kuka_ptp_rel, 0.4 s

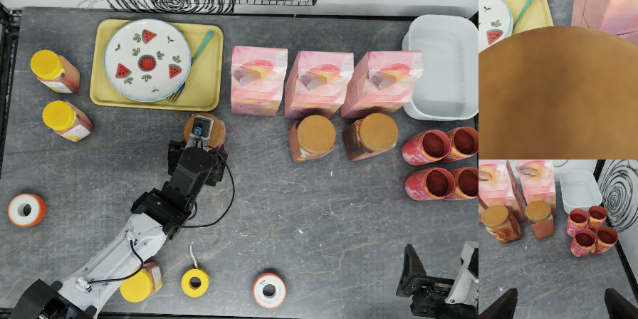R joints -5 36 49 -51 0 0, 222 -327 245, 78 -8 -62, -10 -99 -1, 89. L joints -33 113 62 5 -13 -13, 433 73 52, 71 -16 -69, -23 -97 -1, 72. Camera 277 3 865, 15 -1 -99, 2 -100 1

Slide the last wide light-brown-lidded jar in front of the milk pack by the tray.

R: GRIP(90.0)
L: PTP_REL {A1 -4.85, A2 5.18, A3 8.47, A4 -4.43, A5 -3.46, A6 -3.80}
L: GRIP(69.5)
